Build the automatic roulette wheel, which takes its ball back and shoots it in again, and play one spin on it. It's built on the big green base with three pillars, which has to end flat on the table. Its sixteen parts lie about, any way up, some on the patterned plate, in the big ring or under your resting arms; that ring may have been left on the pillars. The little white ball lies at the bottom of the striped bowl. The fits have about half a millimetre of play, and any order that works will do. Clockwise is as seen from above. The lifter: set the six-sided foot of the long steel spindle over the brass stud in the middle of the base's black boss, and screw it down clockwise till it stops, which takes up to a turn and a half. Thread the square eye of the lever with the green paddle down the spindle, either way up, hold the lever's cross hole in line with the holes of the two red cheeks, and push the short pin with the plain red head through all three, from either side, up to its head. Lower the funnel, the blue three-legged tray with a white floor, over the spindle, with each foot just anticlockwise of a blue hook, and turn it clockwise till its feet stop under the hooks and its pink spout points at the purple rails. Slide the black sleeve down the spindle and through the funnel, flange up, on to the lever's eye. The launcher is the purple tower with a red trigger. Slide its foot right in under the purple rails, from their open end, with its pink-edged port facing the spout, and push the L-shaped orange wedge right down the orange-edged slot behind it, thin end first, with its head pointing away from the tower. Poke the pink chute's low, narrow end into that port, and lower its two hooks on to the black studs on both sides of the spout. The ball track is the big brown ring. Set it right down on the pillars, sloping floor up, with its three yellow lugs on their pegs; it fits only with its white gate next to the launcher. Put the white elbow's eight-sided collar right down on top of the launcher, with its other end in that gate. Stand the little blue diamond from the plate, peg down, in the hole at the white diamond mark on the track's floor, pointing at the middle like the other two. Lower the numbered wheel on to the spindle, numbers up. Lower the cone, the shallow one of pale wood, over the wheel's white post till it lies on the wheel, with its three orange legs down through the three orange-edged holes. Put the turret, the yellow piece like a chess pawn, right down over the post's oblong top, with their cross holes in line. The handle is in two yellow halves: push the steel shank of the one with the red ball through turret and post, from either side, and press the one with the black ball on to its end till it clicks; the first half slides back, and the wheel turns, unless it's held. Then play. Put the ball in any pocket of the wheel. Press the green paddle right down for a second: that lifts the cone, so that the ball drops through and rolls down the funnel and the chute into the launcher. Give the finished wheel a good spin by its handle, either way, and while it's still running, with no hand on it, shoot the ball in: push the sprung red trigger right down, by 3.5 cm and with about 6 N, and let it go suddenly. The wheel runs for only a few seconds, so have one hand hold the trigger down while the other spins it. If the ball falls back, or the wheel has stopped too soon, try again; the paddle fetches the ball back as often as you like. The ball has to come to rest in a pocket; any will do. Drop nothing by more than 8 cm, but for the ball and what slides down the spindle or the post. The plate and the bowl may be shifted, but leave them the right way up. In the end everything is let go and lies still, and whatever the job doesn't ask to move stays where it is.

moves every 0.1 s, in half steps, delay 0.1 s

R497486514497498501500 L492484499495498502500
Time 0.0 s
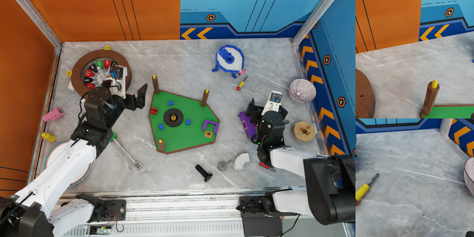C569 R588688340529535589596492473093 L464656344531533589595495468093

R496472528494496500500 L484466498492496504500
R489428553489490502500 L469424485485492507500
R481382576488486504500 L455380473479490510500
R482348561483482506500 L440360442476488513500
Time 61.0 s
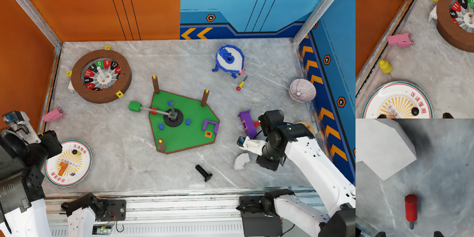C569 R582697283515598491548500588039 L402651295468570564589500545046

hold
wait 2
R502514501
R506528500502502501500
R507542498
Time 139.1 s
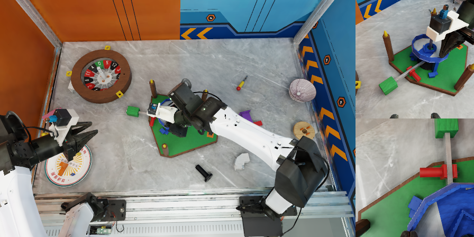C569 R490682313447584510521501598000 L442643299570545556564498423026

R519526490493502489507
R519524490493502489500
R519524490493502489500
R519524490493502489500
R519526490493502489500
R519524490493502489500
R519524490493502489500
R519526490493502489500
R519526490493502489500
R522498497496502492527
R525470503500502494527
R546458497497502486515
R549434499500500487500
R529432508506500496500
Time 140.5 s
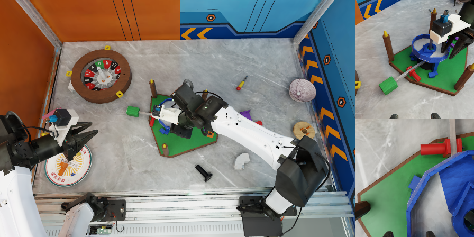C569 R497684311457590507524504597027 L442643299570545556564498423026

R508440514511500504500
R491456514512498509500
R481462517511498510500
R477466517510498512500
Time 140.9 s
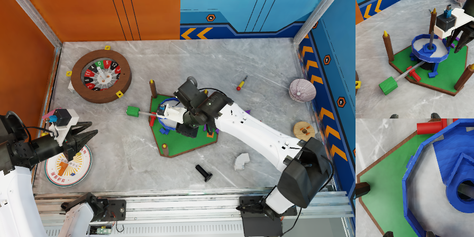C569 R502682311463593506525504597027 L442643299570545556564498423026

R474472518510496512500
R472474518510498512500
R472474519510498512500
R472474519510498512500
R473474520510498514500
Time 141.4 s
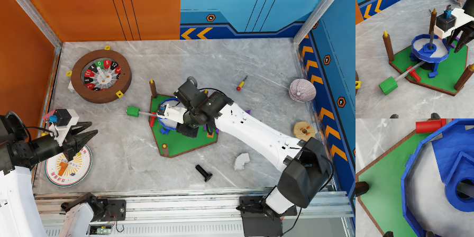C569 R502682311464593506525503597027 L442643299570545556564498423026

R473474520510498514500
R473474520510498514500
R472474518510498514500
R475476516509498512500
R481478512507498511500
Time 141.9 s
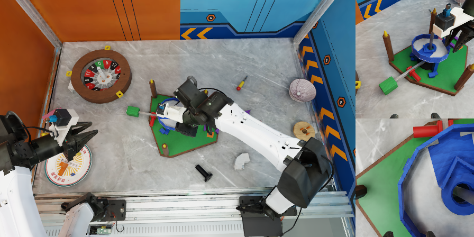C569 R501682312462592508525502597027 L442643299570545556564498423026

R484480509505498508500
R487482506504498508500
R490486503
R496490501
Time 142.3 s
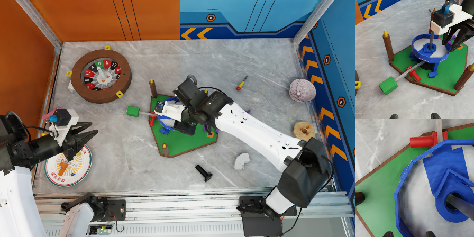C569 R499680314459591510525500597027 L442643299570545556564498423026

R499494497
R501496498
R501496498
hold
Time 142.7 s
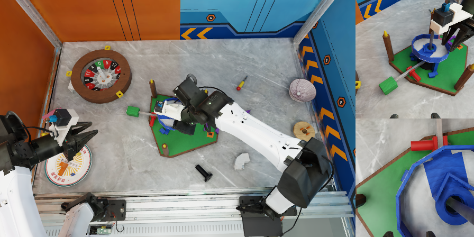C569 R498680314458590510524501597027 L442643299570545556564498423026

hold
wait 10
R509484503503502499500
R516464508505502498500
R536420513511504498500
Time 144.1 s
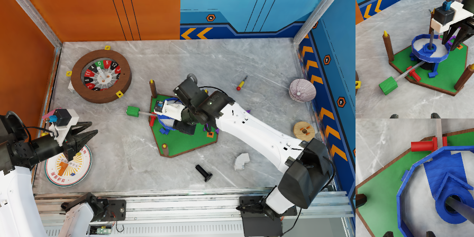C569 R498678313457590510524500597027 L442643299570545556564498423026

R551386517520506499500
R576370515523508496500
R586370508522510491500
R577408500515508488500
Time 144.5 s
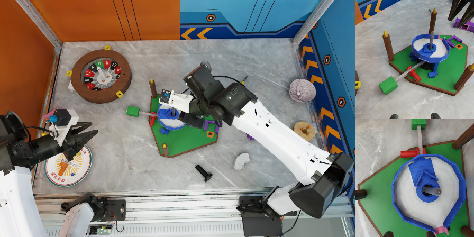C569 R504658316454586521527491596027 L442643299570545556564498423026

R563448497509506486500
R544494497501504485500
R528516500497504486500
R518520504498504489500
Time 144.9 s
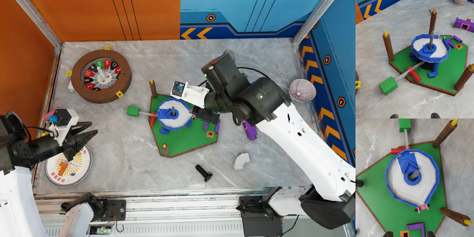C569 R512646315455585528528484595027 L442643299570545556564498423026

R512516509499504491500
R509514510501504492500
R507514509500504494500
R505512508500502494500
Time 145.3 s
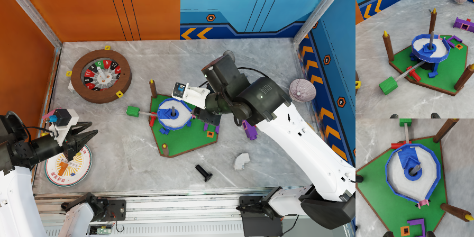C569 R513647315457586528528484595027 L442643299570545556564498423026

R504512508
R502510505
R501510504
R497510503
